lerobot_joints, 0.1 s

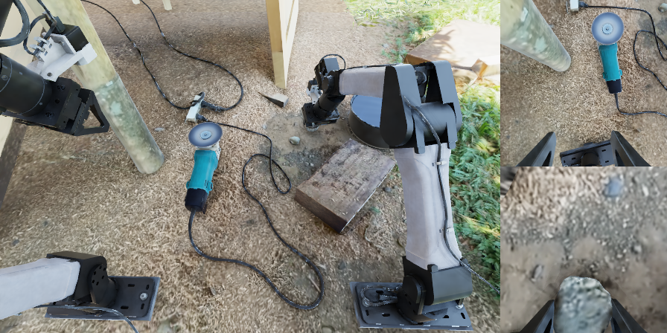R joints 12 139 109 -35 0 0, 549 -195 29, 40 9 -91, 20 -98 -1, 53. L joints -7 64 88 -88 4 7, 211 277 334, 44 -12 -89, -26 -97 0, 56. Camera -82 -4 600, 61 3 -79, 3 -100 -2
{"right_j1.pos": 11.8, "right_j2.pos": 139.4, "right_j3.pos": 108.8, "right_j4.pos": -34.7, "right_j5.pos": 0.0, "right_j6.pos": -0.2, "right_grip.pos": 57, "left_j1.pos": -6.8, "left_j2.pos": 63.5, "left_j3.pos": 88.5, "left_j4.pos": -87.5, "left_j5.pos": 4.3, "left_j6.pos": 7.5, "left_grip.pos": 61}

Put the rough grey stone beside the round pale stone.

{"right_j1.pos": 11.8, "right_j2.pos": 139.4, "right_j3.pos": 108.8, "right_j4.pos": -34.7, "right_j5.pos": 0.0, "right_j6.pos": -0.2, "right_grip.pos": 89, "left_j1.pos": -6.8, "left_j2.pos": 63.5, "left_j3.pos": 88.5, "left_j4.pos": -87.5, "left_j5.pos": 4.3, "left_j6.pos": 7.5, "left_grip.pos": 61}
